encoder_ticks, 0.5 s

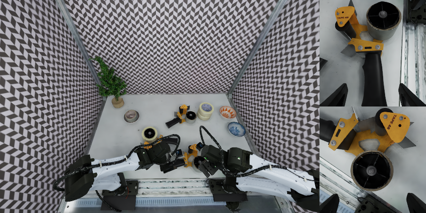R joints 63 49 43 -69 9 24, 96 -176 123, 25 16 -95, 62 -79 3, 95. L joints -63 70 35 -14 12 13, 115 2 100, 11 -67 -73, -99 -16 0, 73. Camera -115 77 881, 63 0 -78, -1 -100 -1
2769,2603,2539,1265,2154,2318,95,1328,2840,2448,1890,2179,2199,73

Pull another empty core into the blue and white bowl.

2754,2620,2512,1312,2151,2306,95,1320,2927,2385,2040,2178,2199,68
